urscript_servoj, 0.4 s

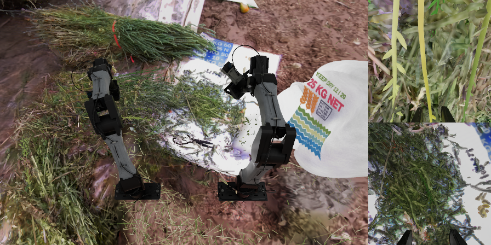R joints -4 93 84 -49 -28 -44, 408 -180 211, 50 43 -75, 72 -69 7, 39. L joints 18 128 112 -63 1 -86, 458 374 77, 19 4 -98, 95 24 19, 20. Camera -190 10 976, 48 1 -88, 0 -100 -2
servoj([-0.0719, 1.6239, 1.4705, -0.8607, -0.4915, -0.7611]) # right
rq_move(148) # right
servoj([0.3146, 2.2269, 1.9565, -1.1073, 0.0157, -1.5036]) # left
rq_move(199) # left

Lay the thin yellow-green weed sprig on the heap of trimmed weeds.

rq_move(145) # right
servoj([0.3145, 2.2269, 1.9359, -1.0918, 0.0158, -1.5033]) # left
rq_move(198) # left
